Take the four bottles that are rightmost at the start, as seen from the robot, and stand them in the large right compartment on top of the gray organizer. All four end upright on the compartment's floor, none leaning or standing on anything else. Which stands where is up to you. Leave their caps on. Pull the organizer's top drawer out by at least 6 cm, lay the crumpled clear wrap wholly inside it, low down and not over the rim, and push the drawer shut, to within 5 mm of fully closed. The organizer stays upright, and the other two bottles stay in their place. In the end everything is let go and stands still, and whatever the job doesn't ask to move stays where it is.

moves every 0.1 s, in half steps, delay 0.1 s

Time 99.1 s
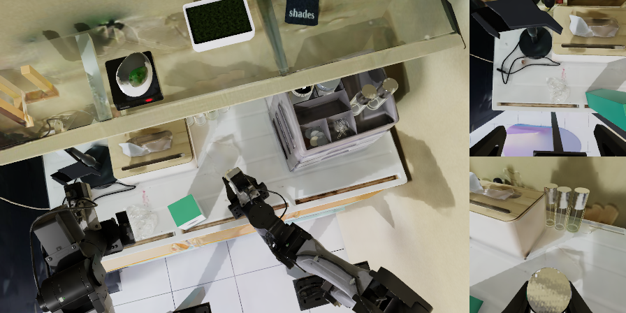C578 R493750293446534577581498558032 L427708261490589544596498527092

R579414486499522502490
R587438488499524498490
R593460490495524494490
R593464490493524494490
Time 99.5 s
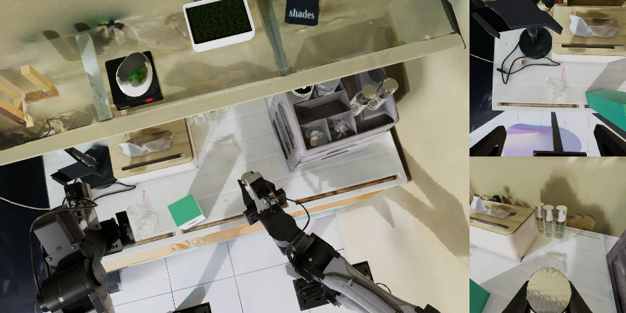C578 R504737289450530581585499553032 L427708261490589544596498527092

R593460490495524496490
R590456491495522496490
R600438494498526499490
R612422496500526500490
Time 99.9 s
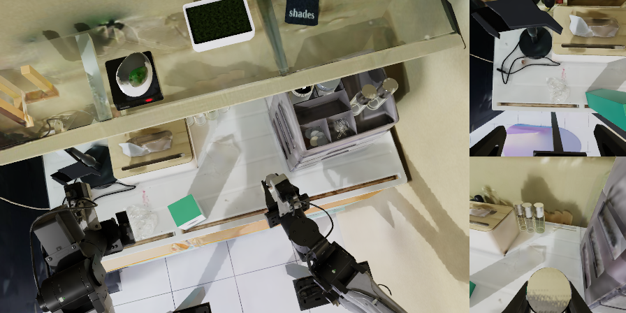C578 R519733287460533586590498543032 L427708261490589544596498527092

R615414499499526502490
R615414501498524499490
R605420504497520497490
R598422506495516496490
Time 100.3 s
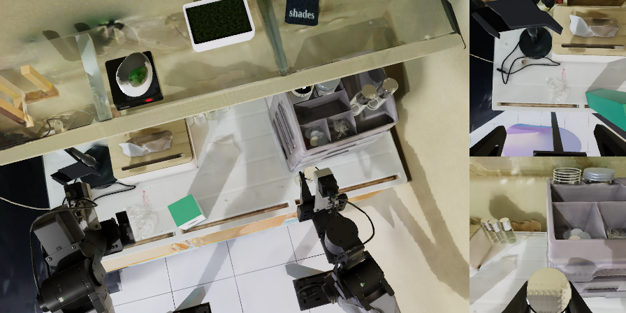C578 R540720289477530593597501524032 L427708261490589544596498527092

R591422508497512497490
R586420513497508497490
R580418518499502498490
R577412521501496498490
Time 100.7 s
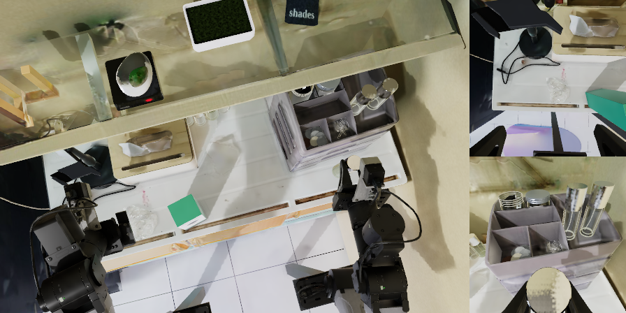C578 R561709292494531595600501506032 L427708261490589544596498527092

R572406523505490497490
R570402525507484498490
R560408522507480496490
R551416517506478495490
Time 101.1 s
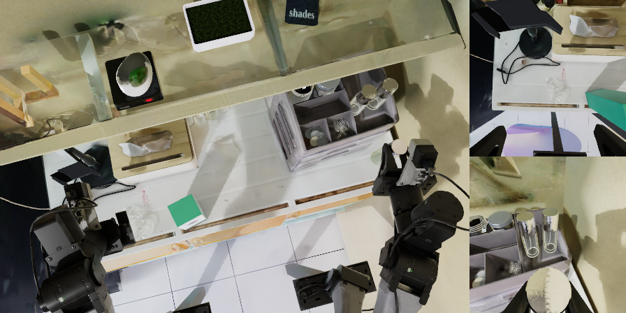C578 R580697298500532595600502499032 L427708261490589544596498527092

R514444508503478497490
R487460496505480497490
R471474491503482497490
R476478491503488497490
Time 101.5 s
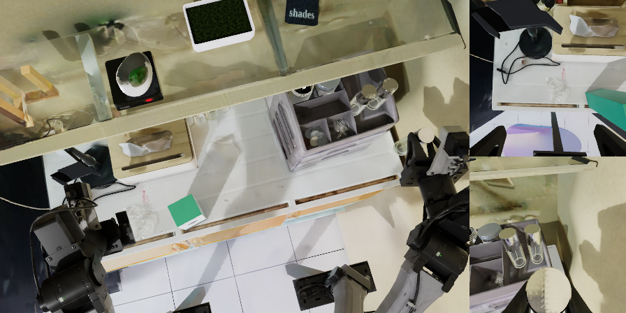C578 R587691301496531595600502504032 L427708261490589544596498527092

R479476492503492497490
R483476493503494497490
R487478494503494497490
R491486495
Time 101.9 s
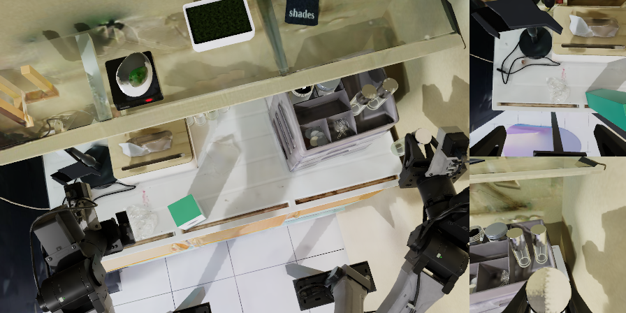C578 R585690300493531595600501507032 L427708261490589544596498527092

R495494496
hold
hold
hold
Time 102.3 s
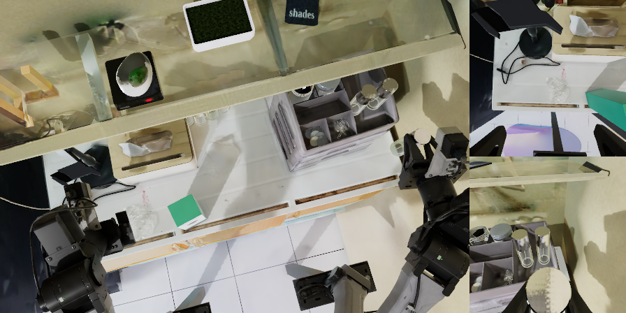C578 R584689300491531595600501509032 L427708261490589544596498527092

hold
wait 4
R500512529500504500490
R498522556500508500490
R501524559499510502490
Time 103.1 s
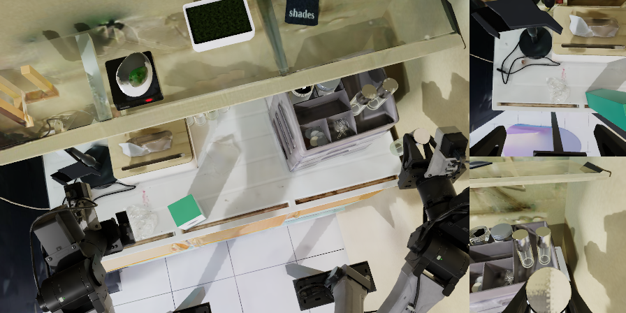C578 R583688301490531595599500510032 L427708261490589544596498527092

R513514570503514503490
R517500578506518502490
R513500589508516500490
R508500594508516500490
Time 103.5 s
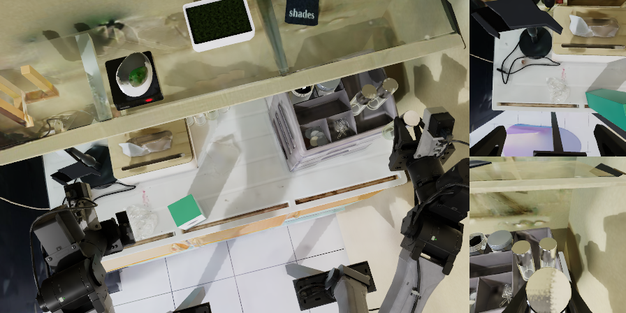C578 R580690311490531595599499511031 L427708261490589544596498527092

R514512571508518502490
R516522551508516502490
R519530533508516502490
R517544526503512503490
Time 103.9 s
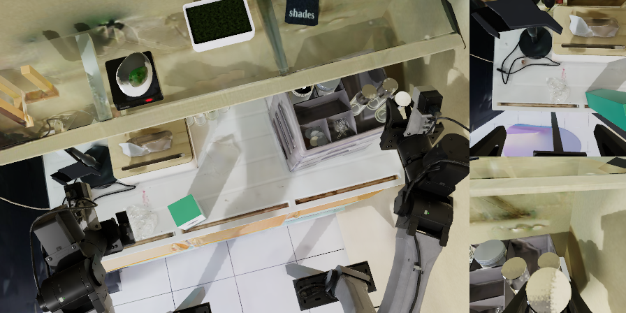C578 R579693320492530595600499509031 L427708261490589544596498527092

R517550520497512503490
R518542516498510501490
R519540514498510501490
R517544513496508501490
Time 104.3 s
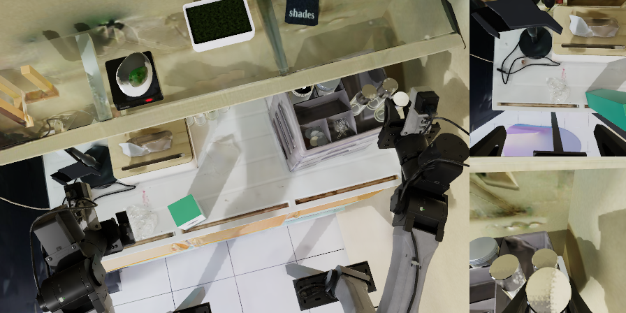C578 R580697321494531595600499507031 L427708261490589544596498527092

R519544512496508501490
R520542510496508499490
R512538510496506501490
R506536508498502501490
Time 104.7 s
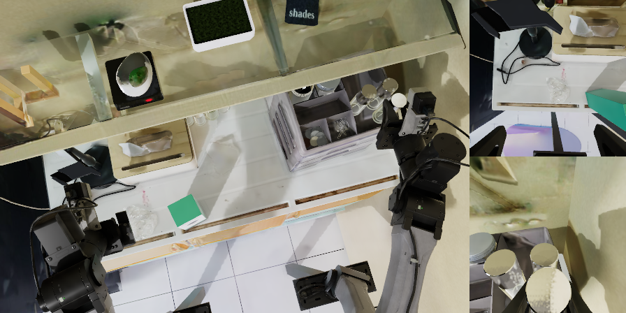C578 R580700322493532595600499507031 L427708261490589544596498527092

R506530508
R506530508
R506524508
R506520508
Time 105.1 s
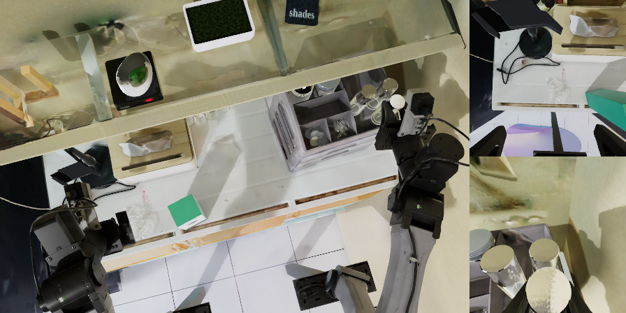C578 R580702322493533594600500507031 L427708261490589544596498527092

R506520508
R506522508
R507518506
R505510506
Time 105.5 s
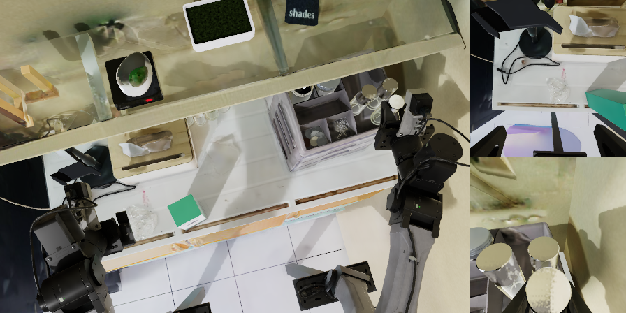C578 R580703322493533594600500507031 L427708261490589544596498527092

R505504506
R503504503
R504504501
R502504499
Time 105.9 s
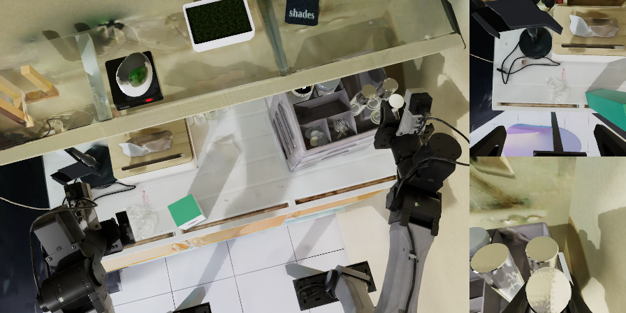C578 R580704323493532594600499507031 L427708261490589544596498527092

R502504499
R502504499
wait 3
R501502498498500501514
R501502498498500501511
R501502498498500501508
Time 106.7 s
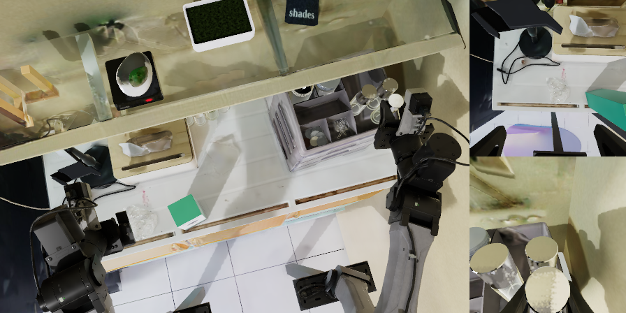C578 R580704323494532595600499507038 L427708261490589544596498527092

hold
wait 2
R495500469497496503500
R488500440494494505500
R486498442497492503500
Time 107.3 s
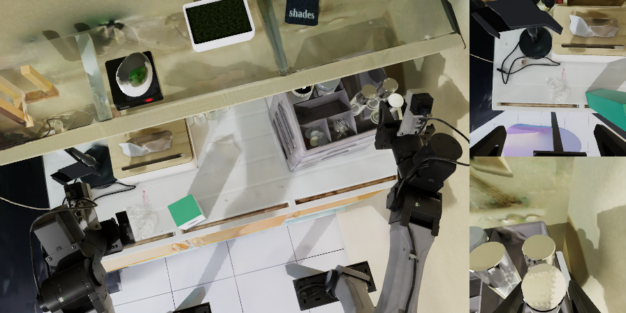C578 R581704321495533594600500506042 L427708261490589544596498527092

R462502432499488504500
R445514432499484502500
R445524438497486503500
R435526443498486501500
